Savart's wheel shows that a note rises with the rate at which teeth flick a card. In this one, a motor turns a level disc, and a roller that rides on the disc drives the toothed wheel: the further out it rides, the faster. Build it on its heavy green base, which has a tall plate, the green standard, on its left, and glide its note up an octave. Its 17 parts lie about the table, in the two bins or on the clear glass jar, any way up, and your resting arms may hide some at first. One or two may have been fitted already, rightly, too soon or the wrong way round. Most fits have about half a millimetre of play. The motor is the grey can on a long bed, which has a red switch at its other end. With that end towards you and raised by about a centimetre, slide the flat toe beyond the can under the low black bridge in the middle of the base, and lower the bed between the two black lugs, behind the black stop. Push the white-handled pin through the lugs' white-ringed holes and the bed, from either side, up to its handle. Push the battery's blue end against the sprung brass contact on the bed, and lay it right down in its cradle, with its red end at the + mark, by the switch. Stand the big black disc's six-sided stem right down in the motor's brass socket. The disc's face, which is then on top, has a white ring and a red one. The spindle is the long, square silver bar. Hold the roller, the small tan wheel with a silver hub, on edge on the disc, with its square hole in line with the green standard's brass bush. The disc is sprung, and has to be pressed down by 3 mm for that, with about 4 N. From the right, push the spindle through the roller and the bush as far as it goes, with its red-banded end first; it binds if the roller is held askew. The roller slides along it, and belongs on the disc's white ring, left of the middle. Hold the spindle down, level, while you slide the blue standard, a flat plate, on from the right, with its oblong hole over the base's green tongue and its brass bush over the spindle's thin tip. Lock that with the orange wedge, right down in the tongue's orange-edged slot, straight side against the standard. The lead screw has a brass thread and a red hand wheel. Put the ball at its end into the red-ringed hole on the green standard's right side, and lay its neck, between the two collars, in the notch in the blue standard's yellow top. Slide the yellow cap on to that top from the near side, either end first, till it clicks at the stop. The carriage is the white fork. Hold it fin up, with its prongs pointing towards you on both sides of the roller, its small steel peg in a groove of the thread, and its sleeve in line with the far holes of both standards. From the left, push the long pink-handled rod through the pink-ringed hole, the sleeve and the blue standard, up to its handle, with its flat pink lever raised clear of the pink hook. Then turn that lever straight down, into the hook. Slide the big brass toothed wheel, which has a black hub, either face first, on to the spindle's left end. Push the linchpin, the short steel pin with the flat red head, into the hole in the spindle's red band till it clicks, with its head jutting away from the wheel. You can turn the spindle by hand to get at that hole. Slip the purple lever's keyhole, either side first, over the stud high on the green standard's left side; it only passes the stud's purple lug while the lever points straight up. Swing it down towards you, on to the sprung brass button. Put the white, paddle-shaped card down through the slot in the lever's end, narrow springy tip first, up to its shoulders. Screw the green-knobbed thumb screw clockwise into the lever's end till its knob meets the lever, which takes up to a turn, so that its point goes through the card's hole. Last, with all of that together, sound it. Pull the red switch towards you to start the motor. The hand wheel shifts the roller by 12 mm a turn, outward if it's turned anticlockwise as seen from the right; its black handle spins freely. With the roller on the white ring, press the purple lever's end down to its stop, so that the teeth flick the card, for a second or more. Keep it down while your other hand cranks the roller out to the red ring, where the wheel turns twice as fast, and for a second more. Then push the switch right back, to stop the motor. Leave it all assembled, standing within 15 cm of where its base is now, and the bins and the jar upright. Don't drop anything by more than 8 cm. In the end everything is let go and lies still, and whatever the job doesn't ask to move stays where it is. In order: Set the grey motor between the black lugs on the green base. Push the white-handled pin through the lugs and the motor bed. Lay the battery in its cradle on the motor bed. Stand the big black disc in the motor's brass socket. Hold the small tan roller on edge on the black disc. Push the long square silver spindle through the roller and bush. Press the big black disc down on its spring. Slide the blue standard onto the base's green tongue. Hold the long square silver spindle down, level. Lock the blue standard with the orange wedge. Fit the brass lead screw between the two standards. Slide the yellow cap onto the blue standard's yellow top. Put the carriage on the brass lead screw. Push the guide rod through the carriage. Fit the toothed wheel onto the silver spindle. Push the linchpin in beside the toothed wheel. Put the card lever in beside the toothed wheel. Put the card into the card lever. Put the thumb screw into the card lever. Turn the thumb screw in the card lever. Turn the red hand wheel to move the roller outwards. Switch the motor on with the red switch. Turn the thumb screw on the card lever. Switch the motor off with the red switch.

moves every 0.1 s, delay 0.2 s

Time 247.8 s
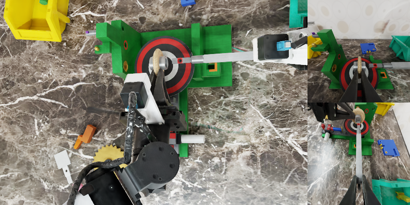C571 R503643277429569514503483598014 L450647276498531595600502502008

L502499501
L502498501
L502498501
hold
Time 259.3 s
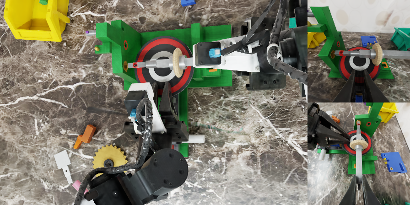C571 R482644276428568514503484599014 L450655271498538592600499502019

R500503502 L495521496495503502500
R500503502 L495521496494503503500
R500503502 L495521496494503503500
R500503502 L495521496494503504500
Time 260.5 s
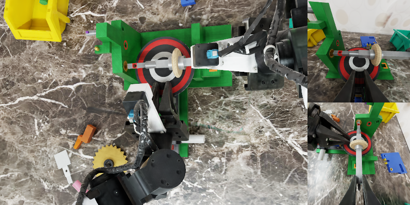C571 R481644276429569514503483598014 L450656271500537593600496502019

L496515496494502505500
L495515496494502505500
L495515496494502505500
L496515496494502505500
L496515496494502505500
L496515496494502505500
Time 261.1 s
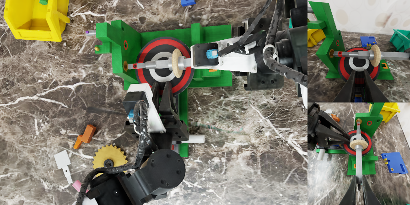C571 R481645277429569514503483599014 L450656271500537593600496502019

L496515496494502505500
L496515496494502505500
L496515496494502505500
L495515496494502505500
L496515496494502505500
L496515496494502505500
L496515496494502505500
R498500500 L496515496494502505500
R496500500 L496515496494502505500
R496500500 L496515496494502505500
R498500501 L495515496494502505500
L496515496494502505500
L496515496494502505500
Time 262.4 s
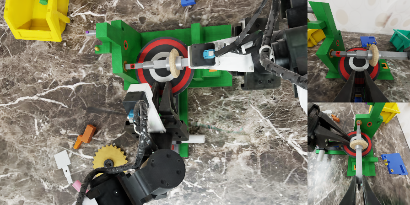C571 R480645277429569514502483599014 L450656271500537593600496502019

L496515496494502505500
L496515496494502505500
L496515496494502505500
L496515496494502505500
L496515496494502505500
L496515496494502505500
L496515496494502505500
L495515496494502505500
L495515496494502505500
R498500500 L496515496494502505500
R496500499 L496515496494502505500
R497500500 L495515496494502505500
R497500499 L496515496494502505500
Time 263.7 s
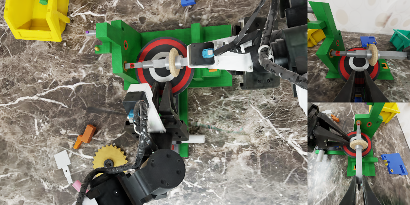C571 R480645277429569514503483599014 L450656271500537593600496502019

R497500498 L495515496494502505500
R497500498 L496515496494502505500
R497500498 L496515496494502505500
R497500498 L496515496494502505500
R498500498 L496515496494502505500
R498500498 L496515496494502505500
R498500498 L496515496494502505500
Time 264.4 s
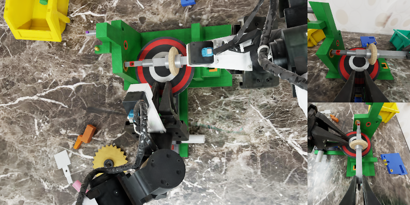C571 R480645277429569514503483598014 L450656271500537593600496502019

R498500498 L496515496494502505500
R498500498 L496515496494502505500
R498500498 L496515496494502505500
R498499498 L495515496494502505500
R497500498 L496515496494502505500
R495500498 L496515496494502505500
R493499498 L496515496494502505500
R491499498 L496515496494502505500
R492499498 L496515496494502505500
R492499498 L496515496494502505500
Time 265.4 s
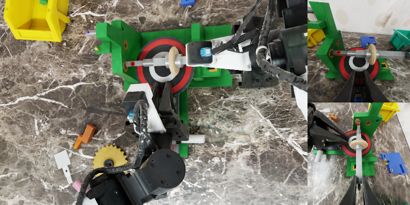C571 R480645277430570515504483598014 L450656271500537593600496502020

R492499498 L496515496494502505500
R492498498 L496515496494502505500
R492498498 L495515496494502505500
R492499498 L495515496494502505500
R492499498 L496515496494502505500
R492499498 L496515496494502505500
R492499498 L496515496494502505500
R492499498 L496515496494502505500
R492499498 L496515496494502505500
R492498498 L495515496494502505500
R492499498 L496515496494502505500
R492499498 L496515496494502505500
R492499498 L496515496494502505500
R492499498 L495515496494502505500
R492499498 L496515496494502505500
R492499498 L496515496494502505500
R496499498 L496515496494502505500
R499499498 L496515496494502505500
R499499498 L496515496494502505500
R501499498 L495515496494502505500
R504499497 L496515496494502505500
R505499497 L496515496494502505500
R506499497 L495515496494502505500
R507499497 L496515496494502505500
R507499497 L496515496494502505500
R507499497 L495515496494502505500
R507499497 L496515496494502505500
R507499497 L496515496494502505500
R506499497 L496515496494502505500
R505499497 L496515496494502505500
R504498498 L496515496494502505500
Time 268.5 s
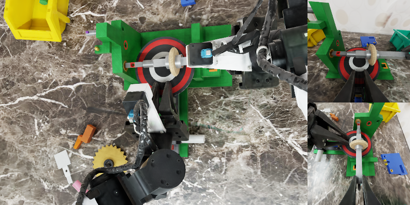C571 R480645277430570514502482598014 L450656271500537593600496502020

R503498499 L496515496494502505500
R503498500 L496515496494502505500
R503498502 L496515496494502505500
R503497503 L496515496494502505500
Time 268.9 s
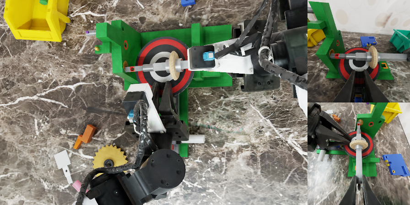C571 R480646276428569512501484599014 L450656271500537593600496502020

R502498503 L495515496494502505500
R501498502 L496515496494502505500
R501498502 L496515496494502505500
R500498501 L495515496494502505500
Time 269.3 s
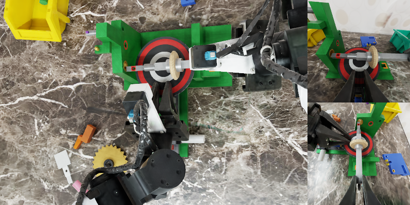C571 R480646276428569513502484599014 L450656271500537593600496502020

R501498501 L495515496494502505500
R501498501 L496515496494502505500
R501498501 L496515496494502505500
R500498501 L496515496494502505500
L495515496494502505500
L495515496494502505500
L496515496494502505500
L496515496494502505500
L495515496494502505500
L495515496494502505500
R502500502 L496515496494502505500
R503499503501501500490 L496515496494502505500
R503499503 L496515496494502505500
R503499503 L496515496494502505500
R502499502 L496515496494502505500
R501499502 L496515496494502505500
